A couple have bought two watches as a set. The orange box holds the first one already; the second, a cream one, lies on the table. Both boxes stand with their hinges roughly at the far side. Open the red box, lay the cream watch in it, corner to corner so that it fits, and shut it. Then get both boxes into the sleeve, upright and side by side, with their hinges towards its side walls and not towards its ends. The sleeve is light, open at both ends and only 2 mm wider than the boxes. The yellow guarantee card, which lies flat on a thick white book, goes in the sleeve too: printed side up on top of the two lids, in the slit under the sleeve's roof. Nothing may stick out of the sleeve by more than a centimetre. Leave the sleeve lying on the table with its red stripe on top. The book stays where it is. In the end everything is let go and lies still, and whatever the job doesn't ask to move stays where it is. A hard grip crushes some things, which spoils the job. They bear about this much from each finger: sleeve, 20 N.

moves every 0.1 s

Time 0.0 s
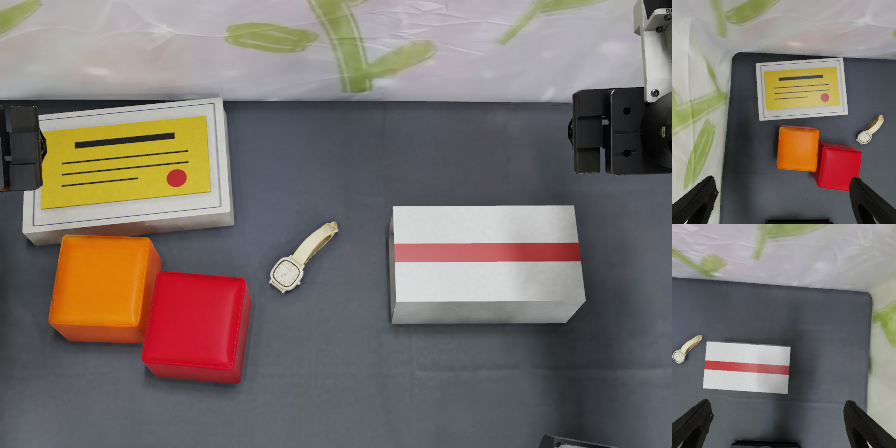C567 R561660340497587549600501505094 L424661336499588548600499503093

R502512499499499502487 L513508500499501499492
R505525497497499504487 L526515499498502497492
R504525497497498505493 L527515499498501497495
R504525497498497506480 L526512498500499497491
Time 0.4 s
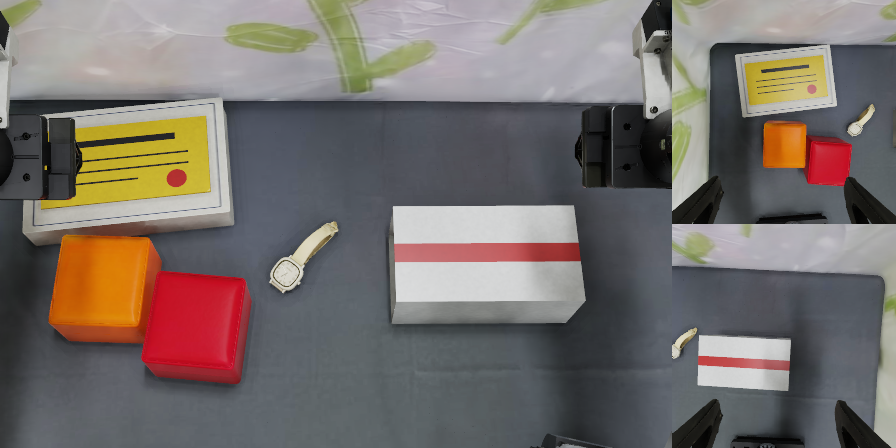C567 R563669339494590543600505504077 L432667336504590543600496498084

R503526498500496507481 L525509499502498497491
R504532497499495507489 L526511499502498497495
R504534497499495508479 L530513500501498496488
R503533498500494508479 L532515501501498496488
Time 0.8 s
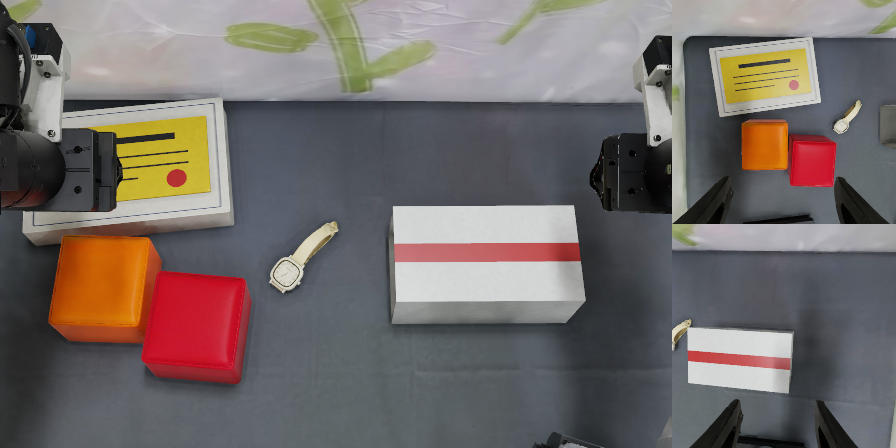C567 R566681337487592538599512504047 L442672335508591541600493496069

R503535499500494509489 L535517501500498496493
R501522500501494507500 L523511501501497497500
R501523501501494507479 L522510502502496497489
R502528501500494507479 L525511502502496496489
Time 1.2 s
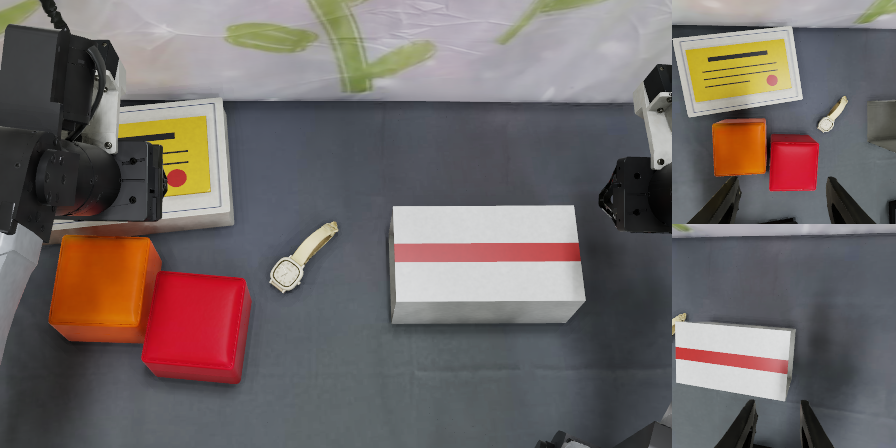C567 R568691336480591536598519506027 L452678335512591539599489495058

R503540498497495509488 L533516501501498496494
R501530499497496508500 L524510502501497496500
R502528500498495508479 L523510503502497496488
R503529500499495508479 L526513504501497496488
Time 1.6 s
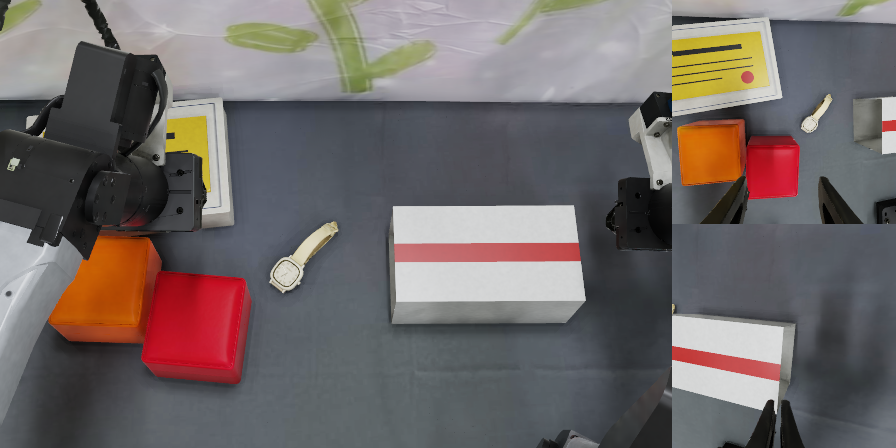C567 R570702336474591531597525507004 L462683335516591538599486493047

R504538497498495510494 L534520502499498496494
R501530497498496508500 L525515503500498497500
R497514500500496505500 L525516505500497497489
R495500502503496503500 L527516505500497496489
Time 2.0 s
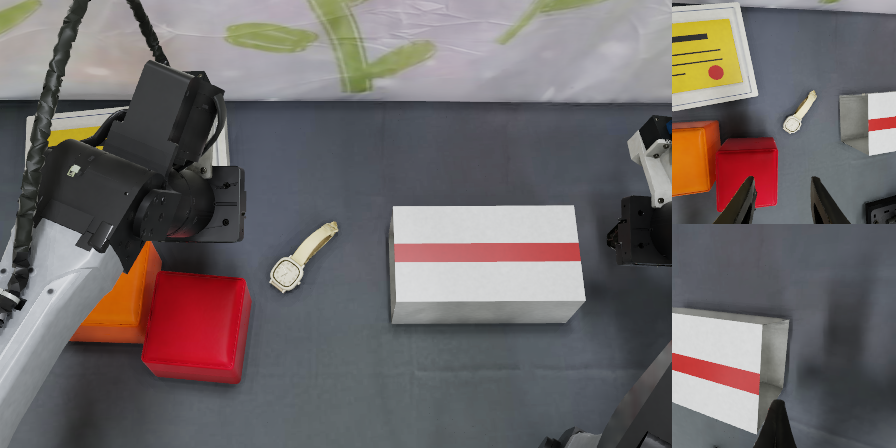C567 R572711335469591527595530507000 L470688334519591536598482492040

R495497501502497503500 L535520504499498496493
R494497499501498503500 L526516504499498497500
R494498498501498504500 L526516505499498497488
R495498498500499503500 L529517504500498496489
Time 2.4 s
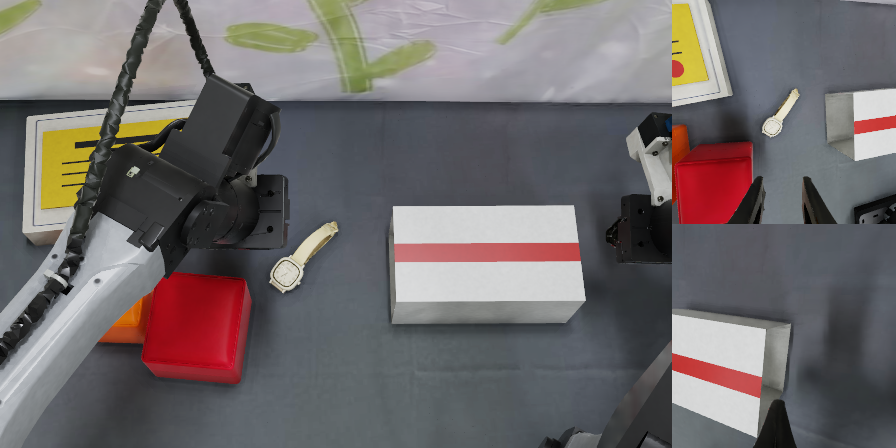C567 R571711336468590529595531510000 L481694334523591533597479491025

R496498498 L535522503499499496494
R497499497 L527518502499499497500
R499499498 L526516504499498496489
R500499499 L530516504499498495489
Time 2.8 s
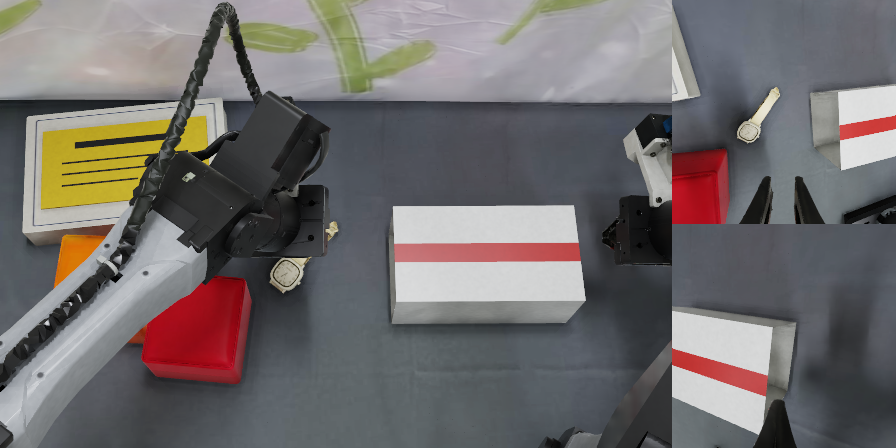C567 R570711335466590528594533510000 L491700334527591531596475490015

R500500499 L534519503499499495493
R501500500 L529518501498500496500
L524515502499499496488
L521511503499499496489
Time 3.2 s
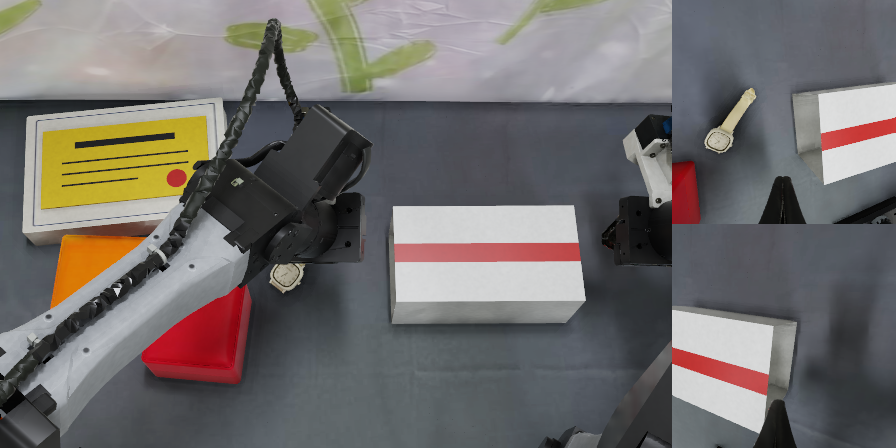C567 R570711335466590528594533510000 L499705334530591529596473489002

L520511502499499497500
L518512500
L515509500499500498500
L512506501
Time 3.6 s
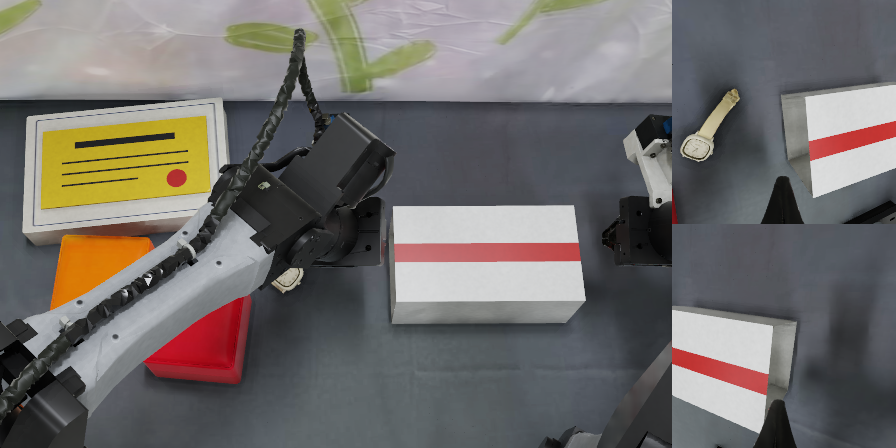C567 R570711335466590528594533510000 L505708334532591528595470489000

L511505502499499498500
L510506501
L511506501499500498500
L511504501
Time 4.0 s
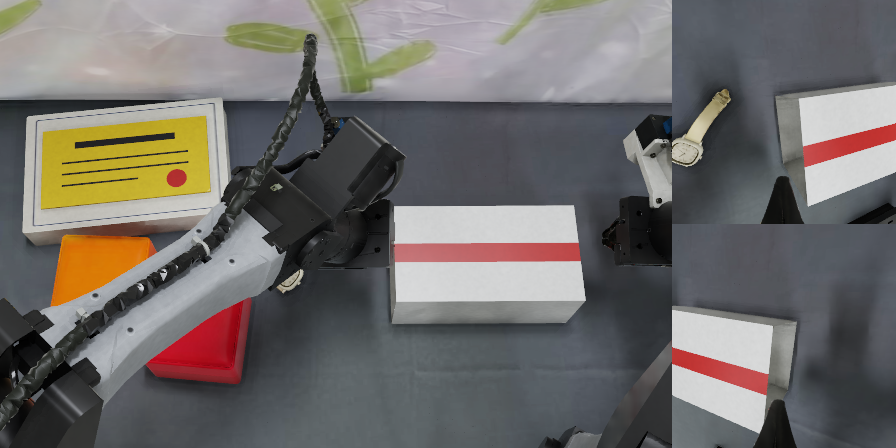C567 R570711335466590528594533510000 L507710334532591528595470489000

L509502501
L506501501
L504500501
L503500501
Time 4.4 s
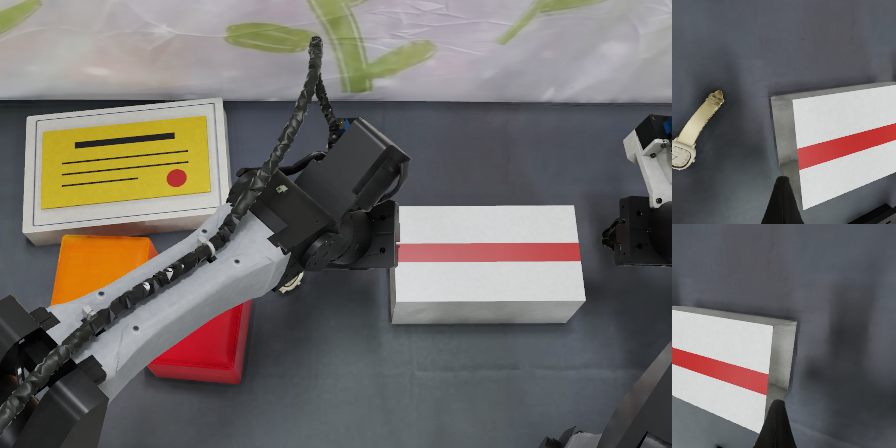C567 R570711335466590528594533510000 L508711334533590528594469489000

L503500501
L503500501
L502500501
L502499501
L502498502
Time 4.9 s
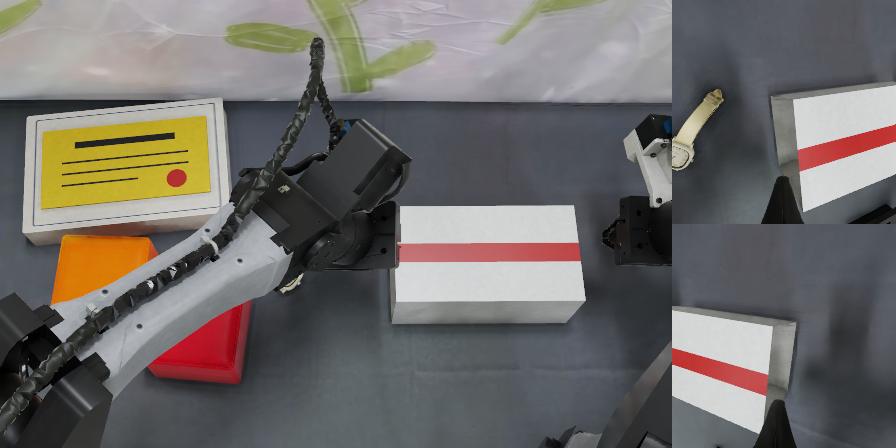C567 R570711335466590528594533510000 L509711334533590527594469489000

L501498501
L501498501
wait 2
R499511500 L501510500
R498523499 L502521500
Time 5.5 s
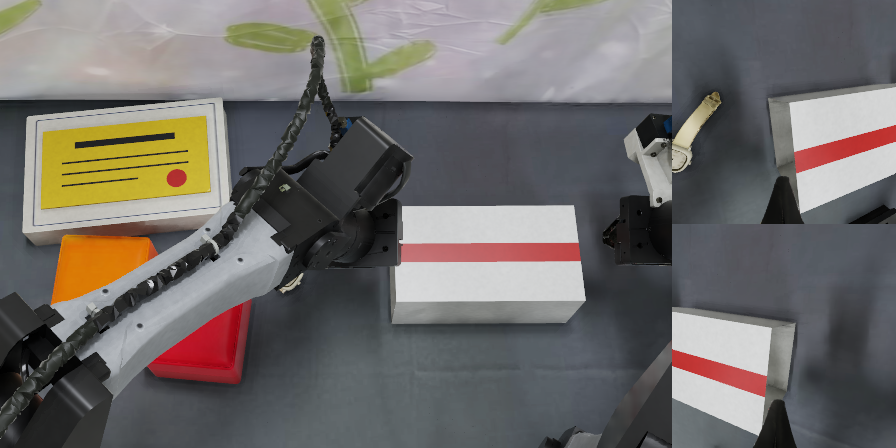C567 R571711335466590529594532510000 L509711335534590528594468489000

R496535498 L503534499
R495541498 L501545497
R492533502 L506537497
R488523504 L511524499
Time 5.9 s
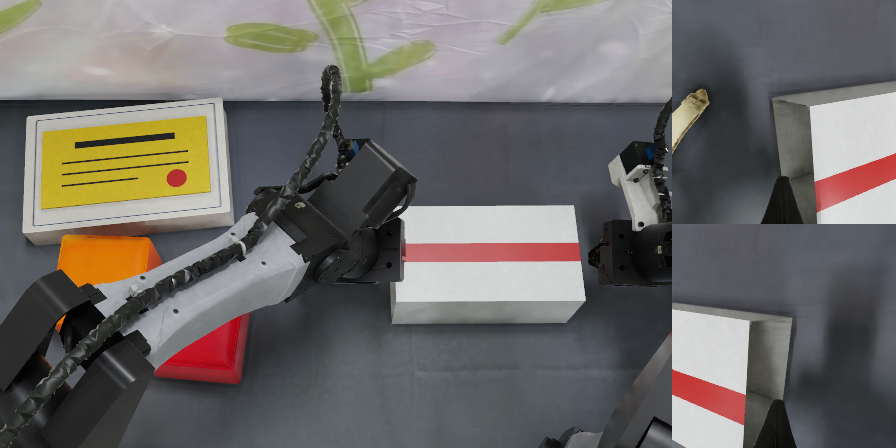C567 R569721333466590528594533509000 L510722334533591526594469489000

R484512505 L516510501
R482507504 L515504501
R488503502 L509501503
R492501501 L505499504
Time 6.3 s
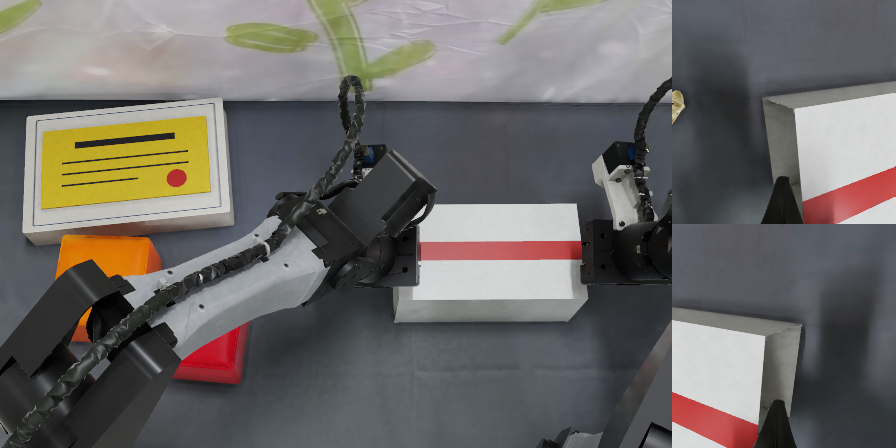C567 R566724335468590529595531509000 L514724334533591527595469490000

R491501499 L504499502
R491501498 L504499501
R491491497499499503500 L504489500
R491481498500499503500 L504479500
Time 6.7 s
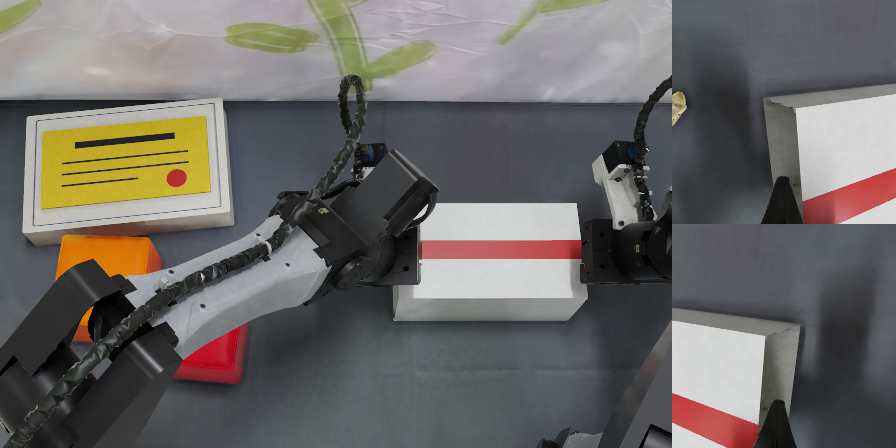C567 R566724335469590529595530508000 L514724335531591527595470491000

R495481503500497503500 L507479503500499499500
R499484510500496503500 L512483506
R502492514499494503500 L515489509501498497500
R503499514497494504500 L516496509500497498500
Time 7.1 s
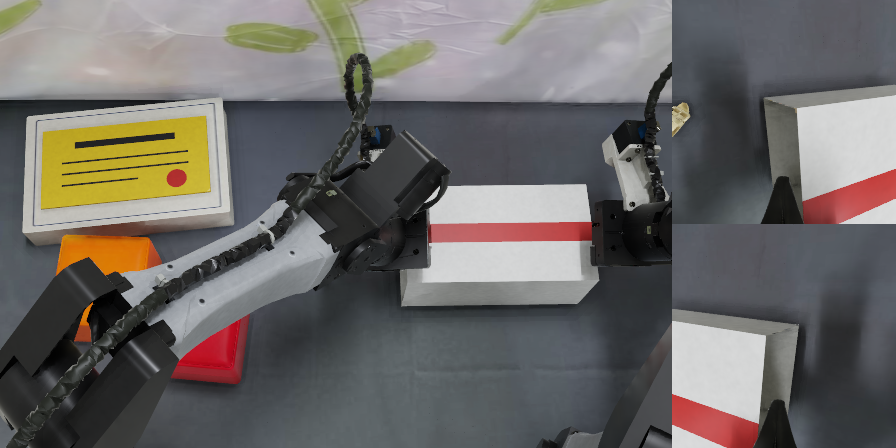C567 R568719339470590531595528510000 L516719337531590529595470492000

R501502511497494505500 L515500506
R498504505498495505500 L512502503
R495507501498496504500 L509504500
R493509498498497505500 L507505499
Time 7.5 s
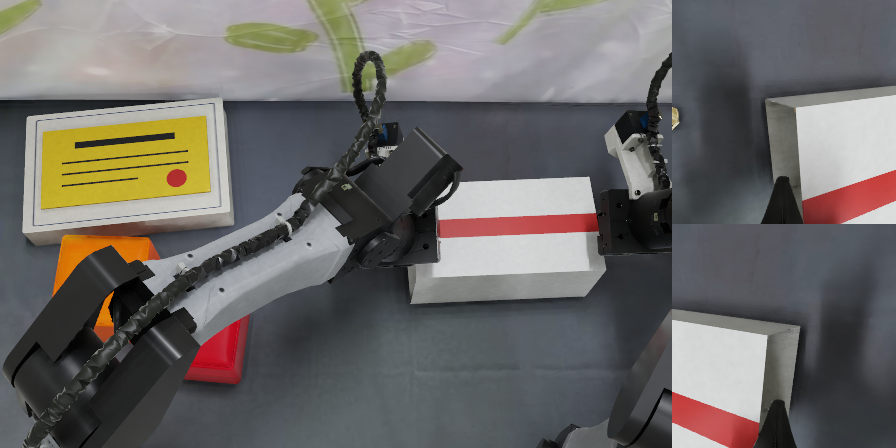C567 R570720342469591528595529513000 L518721339529591529595471495000

R493511498499498505500 L506507500
R493511498499498504500 L506507500
R492512498499498504500 L506509499
R491513497498498505500 L505511499
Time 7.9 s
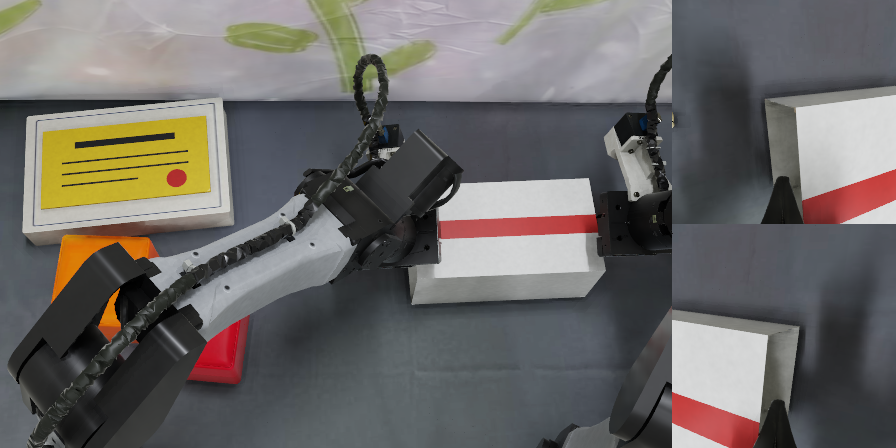C567 R571722342469591529595528513000 L519723339530591529595470496000

R491514497498498505500 L505510498
R491511497498498505500 L505507498
R491508497498498505500 L505504498
R491506497498498505500 L504503498
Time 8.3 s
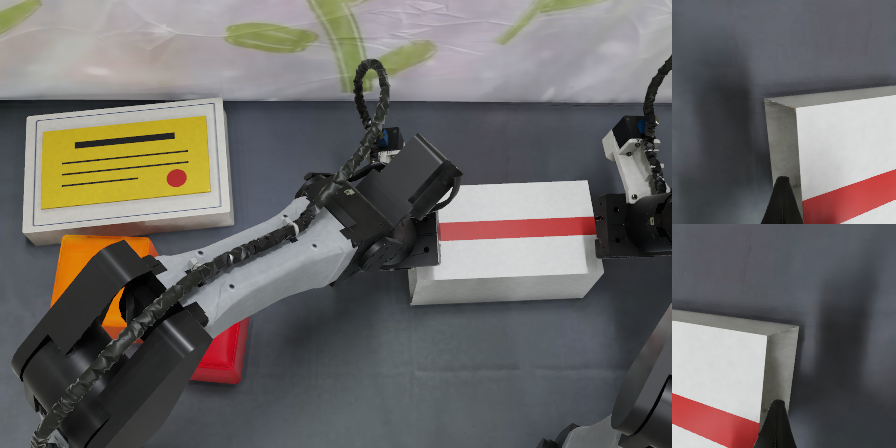C567 R571724342469591529595528513000 L519724339530591529595470496000

R491506496498498505500 L504504498
R491506496498498505500 L504504498
R490506496498498505500 L504502498
R490505495498498505500 L503502497
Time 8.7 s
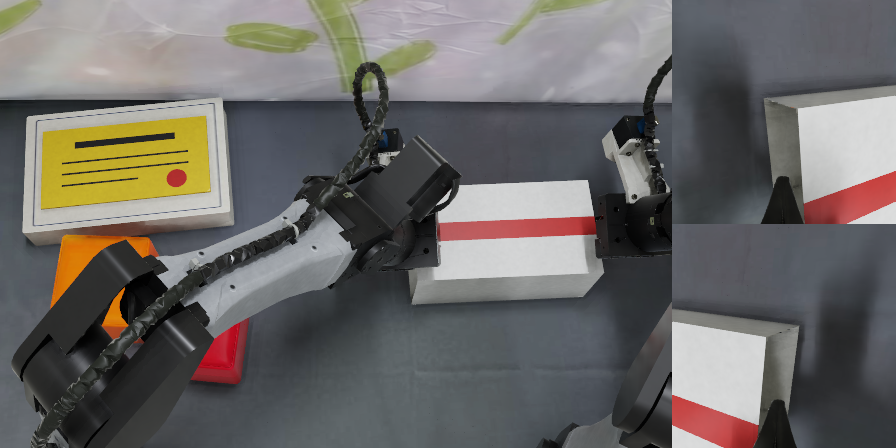C567 R571724343469591529595528513000 L519725340530590530595470495000

R490504495498498505500 L503501498
R491504495498498505500 L503501497
R491503495498498504500 L503500497
R491503495498498504500 L503500498
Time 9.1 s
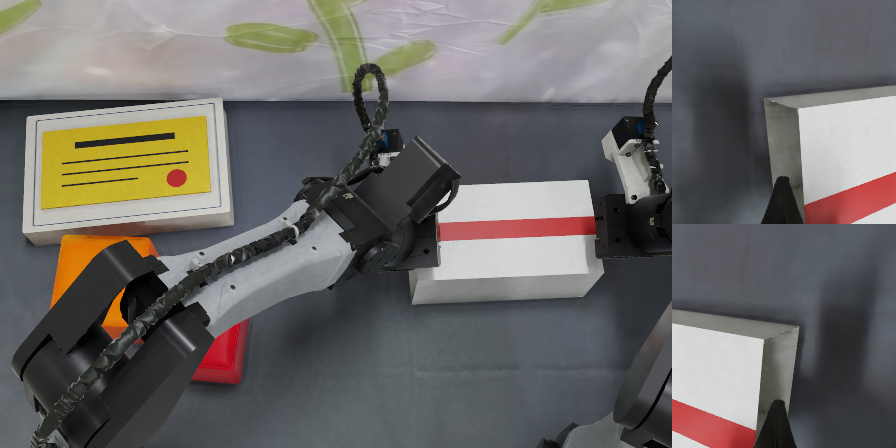C567 R571725343468590529595529513000 L519725340531590530595469495000

R491502495498498504500 L503500498
R491502495498498504500 L503500497
R497501495498498504500 L496499497
R504500495498498504500 L490498497
R510498495498498504500 L483497497
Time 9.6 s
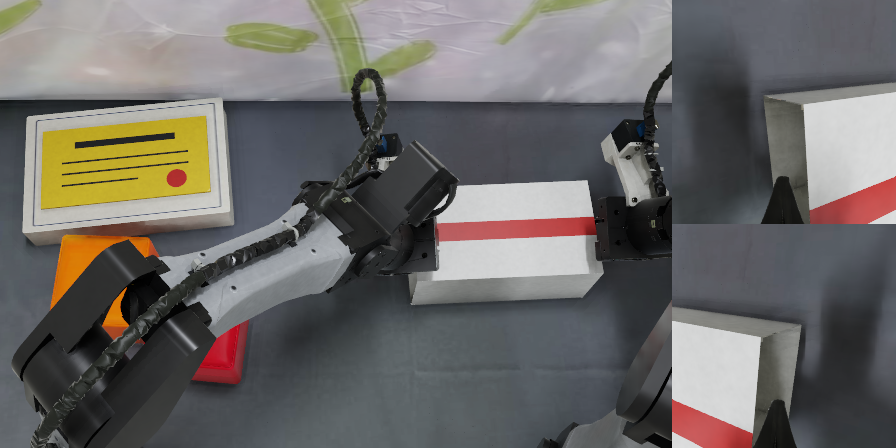C567 R570726342465590527593533514000 L519727338532590529595468495000

R517495498 L477492500
R519479502 L478476502
R520465504502500496500 L478463506502498502500
R516451504502500495500 L477453504502498503500
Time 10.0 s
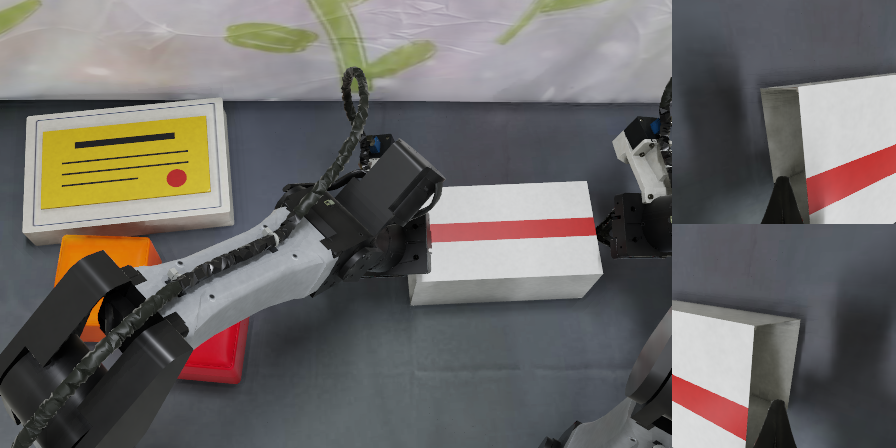C567 R572723341460588525592537515000 L518724337536589527593465492000

R512444500502500495500 L475446503501498504500
R495453493502501495500 L463456498500498505500
R480466486501502496500 L451469492499499506500
R469479482500503497500 L443483486498499507500
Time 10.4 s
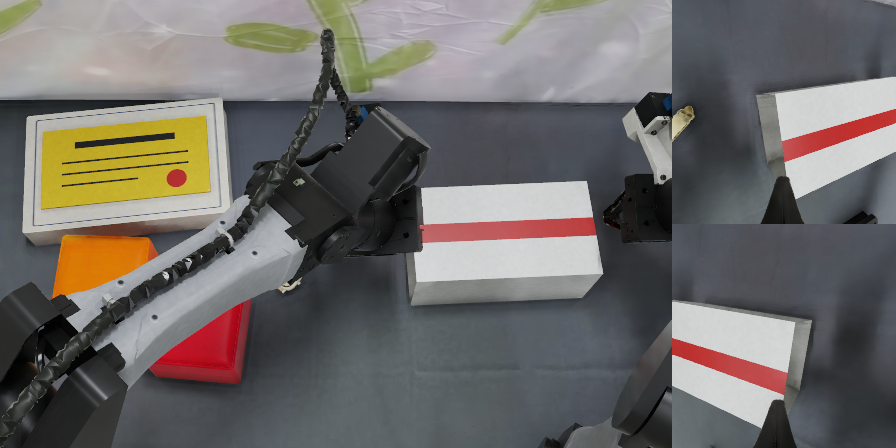C567 R571711341461588527592535516000 L515709338540587530592461491000

R463489482499504498500 L439496481497500507500
R465494485500505498500 L439503479497501507500
R467495488501507497500 L440505479497502506500
R481495496503507496500 L453503485498502505500
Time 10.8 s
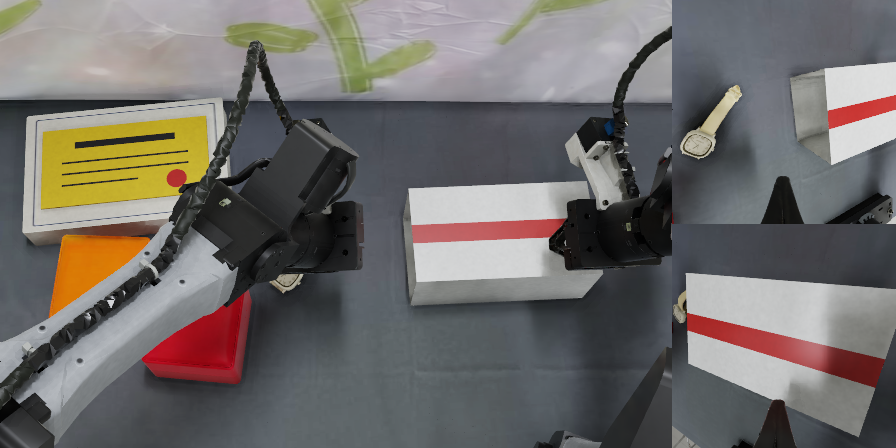C567 R554710332458588522591539516000 L499708333539587529592462490000

R482495498504507495500 L455502485498502505500
R480496499504508495500 L454503483498503504500
R471496496504507495500 L447505479498502505500
R483495500504507494500 L455503481498502505500
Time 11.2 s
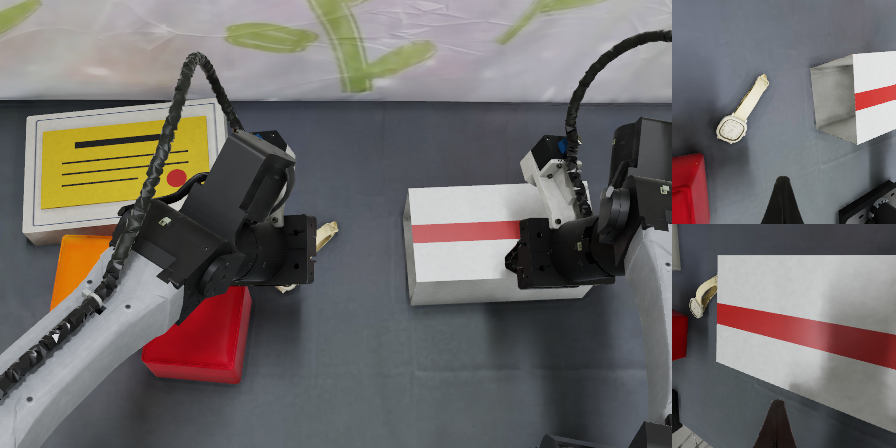C567 R542710327457588521590541516000 L489708329541587529591461488000

R485495502505509494500 L457503481498503504500
R482497502505510494500 L456505479497503504500
R474498498505509494500 L448508476496503504500
R484495503506509495500 L459506477496503505500
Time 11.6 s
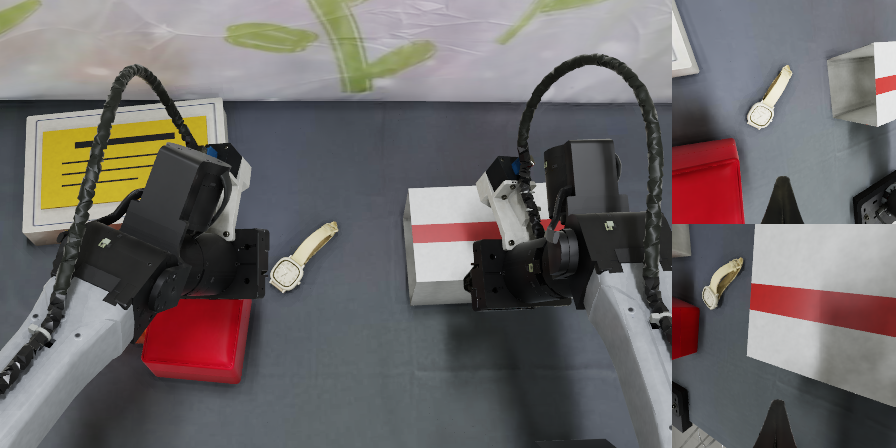C567 R531711322457588519590541516000 L478708326542586530591460487000

R485494507507511495500 L460506476496504504500
R481495507507512495500 L459507474496505504500
R472496504508510496500 L451509471495504503500
R482493508508511497500 L462507473495504503500
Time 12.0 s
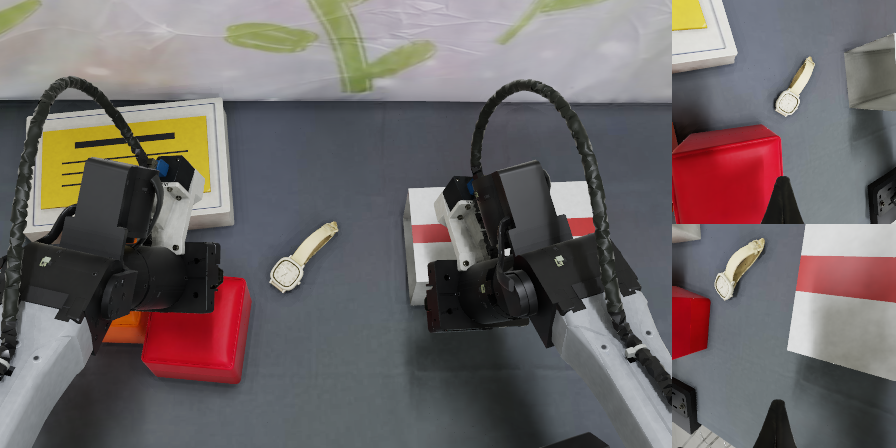C567 R522712317458589517591539515000 L468708324542585530591460485000

R482492512509513497500 L465507471495506503500
R477492512509513498500 L464507469495506502500
R468493508510512498500 L457508467494505502500
R478492512510512499500 L468506469494506502500
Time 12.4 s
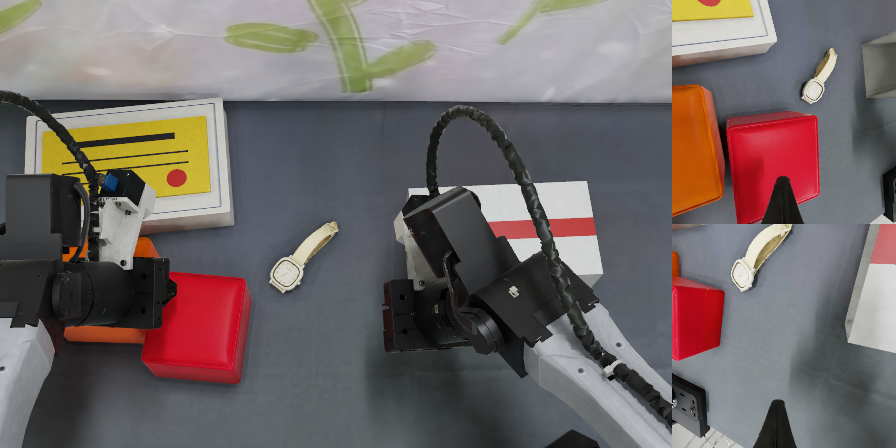C567 R511713312459590516591538515000 L455709320542585531591461484000

R478492515510514500500 L472506467494508501500
R474492515510514500500 L470506466494508499500
R464492511510512500500 L463506465494507499500
R472490515511512501500 L475505467493507498500
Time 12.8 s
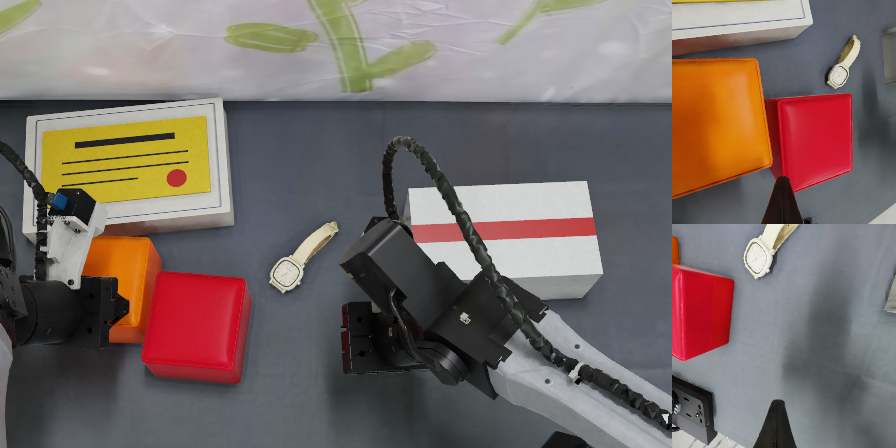C567 R502716307463592515593535513000 L443711315542586530591462483000

R470485519512514503500 L493502472494509498500
R464481520513514505500 L504497478495508498500
R456480517513512506500 L505496482496505498500
R462479519513511507500 L504496484495502498500
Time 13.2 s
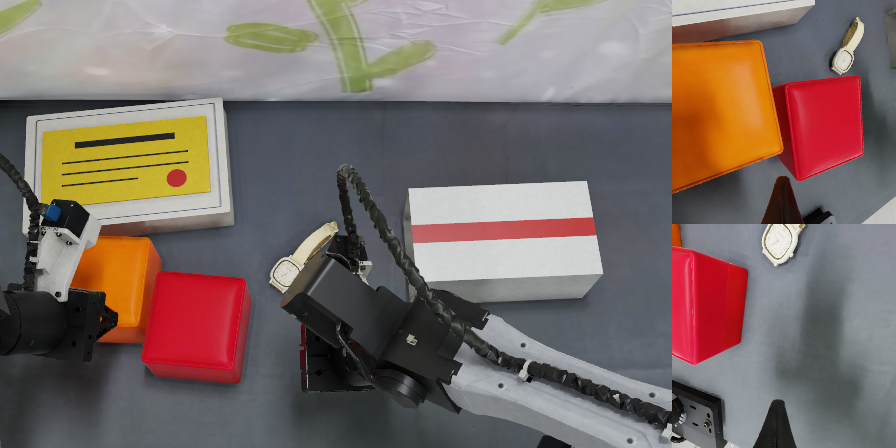C567 R495717304466592516594533510000 L441712313543586527590462477000

R467479521513512507500 L503496485495500498500
R470478521513512507500 L503496485494500498500
R470479520512510507500 L503496487495500498500
R472479520512510507500 L502496489496499498500
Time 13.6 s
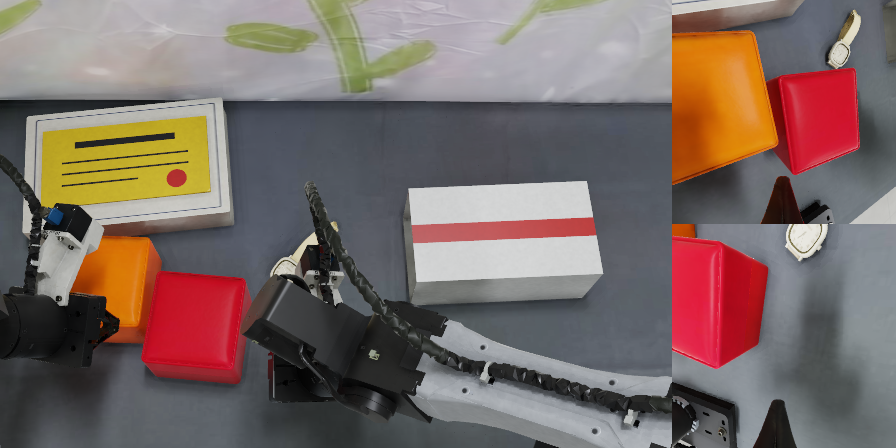C567 R487718302466592519594533508000 L442711311544586525589461477000

R475479521512510507500 L502498492497499498500
R477478521512509507500 L502499494
R479478521512508507500 L501500497
R480478521512508506500
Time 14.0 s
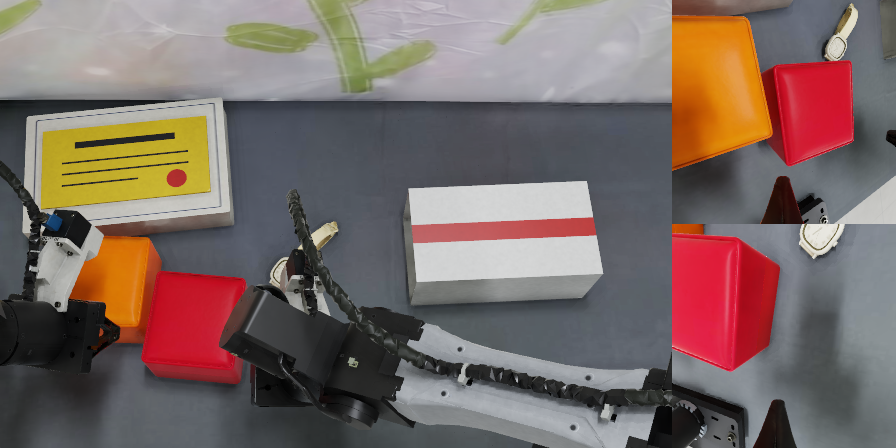C567 R483718301466592520594534506000 L442711309545586523589459478000

R480479520511507506500
R480479520511507506500
R483479521511507507500
R486479521511507507500
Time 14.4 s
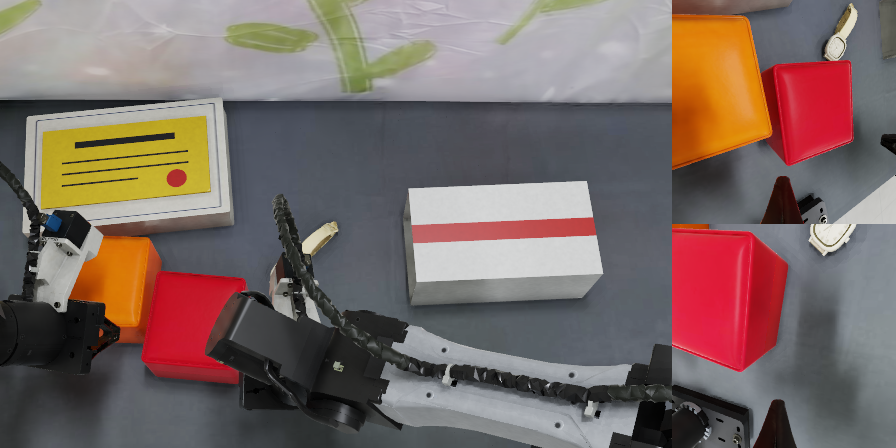C567 R481718300466592520594534506000 L442711309545586523589459478000

R487479522511507507500
R488479522511507506500
R488479522511506506500
R488479521511506506500
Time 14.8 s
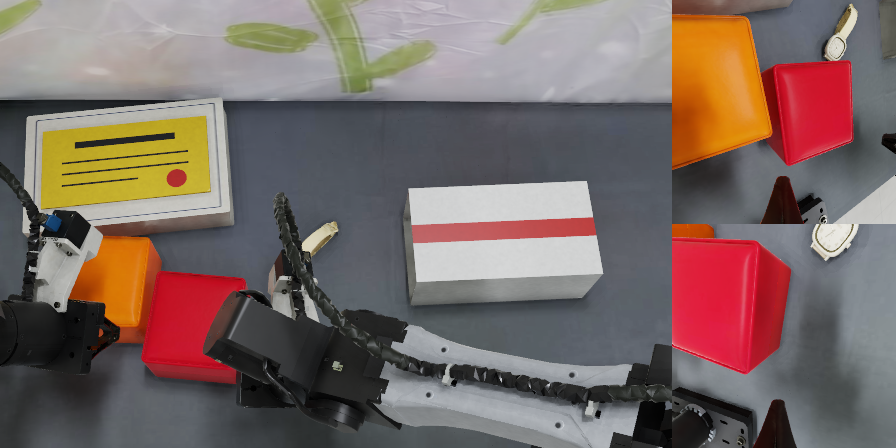C567 R480717301465591522594534505000 L442711309545586523589459478000

R490482519510505505500
R495488515508504503500
R499494510505503501500
R501496506503502500500
